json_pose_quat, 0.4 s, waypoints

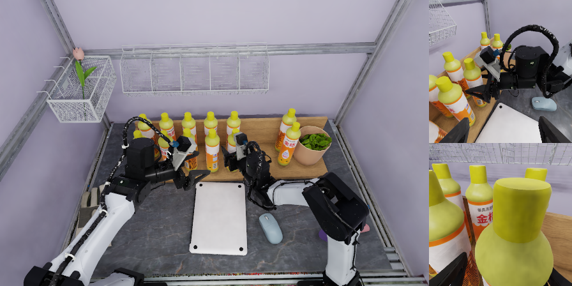R 465 -16 173, 91 39 -11, 39 -92 1, 73. L 303 93 291, 42 -86 -29, -90 -44 1, 76. Camera -118 55 898, 64 -1 -77, -1 -100 0
{"right": {"position": [0.465, -0.016, 0.173], "rotation": [0.131, -0.730, -0.152, -0.653], "gripper": 0.073}, "left": {"position": [0.303, 0.093, 0.291], "rotation": [0.319, 0.682, -0.423, 0.505], "gripper": 0.076}}

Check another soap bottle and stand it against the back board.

{"right": {"position": [0.472, -0.019, 0.174], "rotation": [0.128, -0.735, -0.148, -0.649], "gripper": 0.013}, "left": {"rotation": [0.320, 0.685, -0.423, 0.500]}}
